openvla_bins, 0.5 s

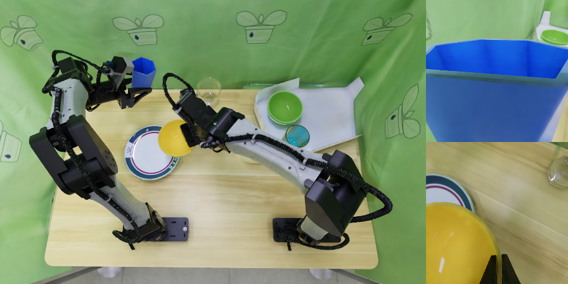R -55 -39 749, -30 -5 95, 88 -41 25, 5. L -208 -177 748, 82 -33 46, 49 83 -28, 54. Camera 830, -1 -31 -95

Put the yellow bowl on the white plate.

74 158 162 127 128 127 0 128 128 128 128 128 128 35
